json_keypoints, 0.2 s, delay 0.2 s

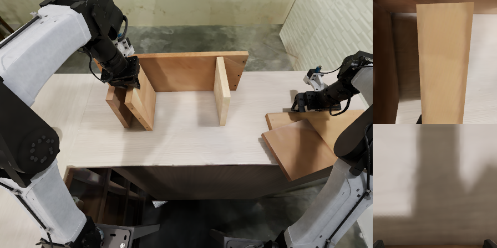R 478 -431 28, 24 3 -97, 13 -99 0, 87. L 426 176 154, 14 -18 -97, 11 -98 19, 20. Camera 75 -22 578, 48 5 -88, 9 -100 -1
{"right": {"points": [449.3, -434.3, 144.1, 471.5, -377.5, 27.7, 485.3, -483.5, 27.7]}, "left": {"points": [409.2, 196.8, 271.3, 428.2, 155.9, 158.3, 424.0, 195.3, 150.5]}}

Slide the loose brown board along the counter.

{"right": {"points": [425.1, -440.8, 130.5, 436.5, -384.7, 12.2, 445.6, -491.5, 11.0]}, "left": {"points": [409.3, 196.8, 271.3, 427.4, 165.8, 156.4, 425.3, 185.3, 152.5]}}
